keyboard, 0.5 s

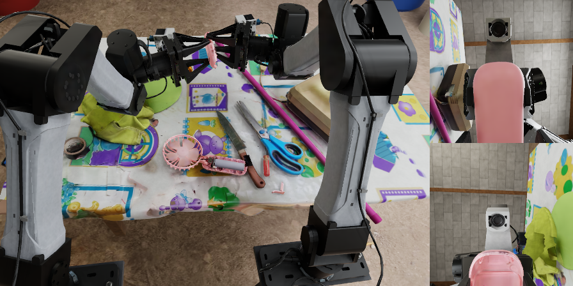R 16 405 577, -98 6 19, 6 100 3, 40. L -1 404 540, 92 -9 38, -8 -100 -5, 55. Camera 556, 5 82 57, 100 -6 0

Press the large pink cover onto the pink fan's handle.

R> x4 L> x5
